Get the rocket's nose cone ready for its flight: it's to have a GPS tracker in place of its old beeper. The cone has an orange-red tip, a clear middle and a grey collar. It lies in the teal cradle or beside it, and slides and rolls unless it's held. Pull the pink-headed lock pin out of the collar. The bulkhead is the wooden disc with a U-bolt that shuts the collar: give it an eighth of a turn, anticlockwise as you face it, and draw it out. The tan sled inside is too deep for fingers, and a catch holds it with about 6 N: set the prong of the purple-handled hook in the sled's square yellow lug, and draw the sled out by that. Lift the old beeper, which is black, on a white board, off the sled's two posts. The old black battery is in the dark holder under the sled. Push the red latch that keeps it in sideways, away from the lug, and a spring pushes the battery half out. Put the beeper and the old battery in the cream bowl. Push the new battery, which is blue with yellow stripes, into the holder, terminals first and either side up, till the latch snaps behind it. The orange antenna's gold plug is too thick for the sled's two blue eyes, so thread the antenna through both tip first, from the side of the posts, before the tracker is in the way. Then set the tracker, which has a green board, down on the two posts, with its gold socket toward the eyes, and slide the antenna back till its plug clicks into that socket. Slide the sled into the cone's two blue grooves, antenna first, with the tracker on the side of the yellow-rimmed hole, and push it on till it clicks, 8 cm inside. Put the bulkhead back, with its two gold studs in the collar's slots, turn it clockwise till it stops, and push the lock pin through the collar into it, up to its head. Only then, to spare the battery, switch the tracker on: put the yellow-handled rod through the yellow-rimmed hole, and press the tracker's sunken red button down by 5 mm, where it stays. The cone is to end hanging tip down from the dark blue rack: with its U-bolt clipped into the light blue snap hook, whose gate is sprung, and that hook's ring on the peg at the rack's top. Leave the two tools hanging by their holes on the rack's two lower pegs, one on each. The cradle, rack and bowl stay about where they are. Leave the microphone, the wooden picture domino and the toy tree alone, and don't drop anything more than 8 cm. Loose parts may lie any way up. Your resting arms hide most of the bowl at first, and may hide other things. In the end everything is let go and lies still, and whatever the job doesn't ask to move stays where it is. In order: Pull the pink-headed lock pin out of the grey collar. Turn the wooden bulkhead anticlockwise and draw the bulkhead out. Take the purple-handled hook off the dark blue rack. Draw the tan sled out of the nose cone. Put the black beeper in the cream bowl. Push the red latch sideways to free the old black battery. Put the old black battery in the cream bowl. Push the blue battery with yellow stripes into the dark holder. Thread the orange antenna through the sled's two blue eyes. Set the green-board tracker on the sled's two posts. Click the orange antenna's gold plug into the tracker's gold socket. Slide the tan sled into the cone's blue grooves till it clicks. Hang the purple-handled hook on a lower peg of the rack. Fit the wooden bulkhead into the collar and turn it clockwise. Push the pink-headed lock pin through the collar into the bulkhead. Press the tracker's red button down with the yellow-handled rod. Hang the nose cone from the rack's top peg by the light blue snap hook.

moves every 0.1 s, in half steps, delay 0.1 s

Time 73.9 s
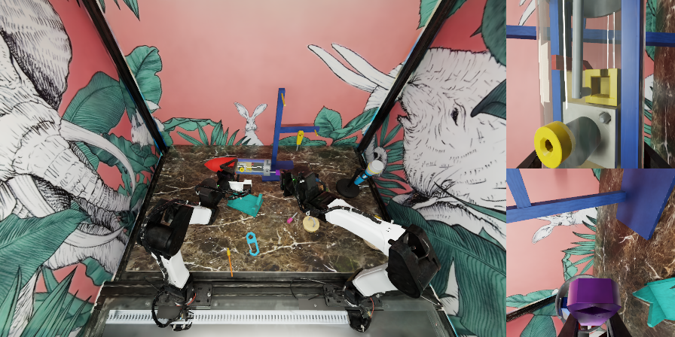C552 R532672377467542585502590456022 L488675391549495587507600502071

R509504511498510494490
R509506513499508496490
R506506516500508497490
R506500519502508499490
R507498518502508499490
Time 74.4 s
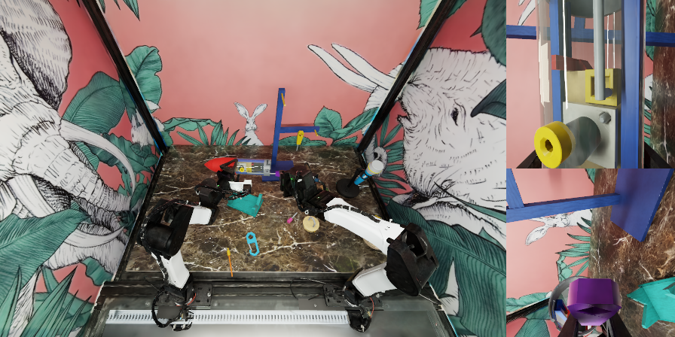C552 R532673377469545583505588454022 L488675391549495587507600502071

R506494516502508499490
R509492513503510500490
R509492513503510500490
R510494512503510500490
R510494512503510500490
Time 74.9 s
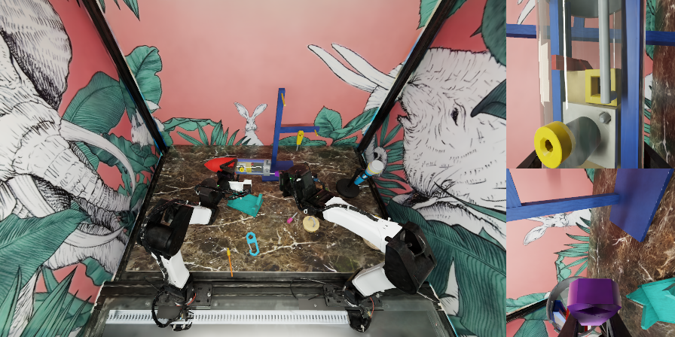C552 R532674377469546583505588453022 L487676391548495588507600502071

R510494512503510500490
R512494511503510500490
R513494510503510500490
R513494510503508500490 L503498497
R511496506503506500490
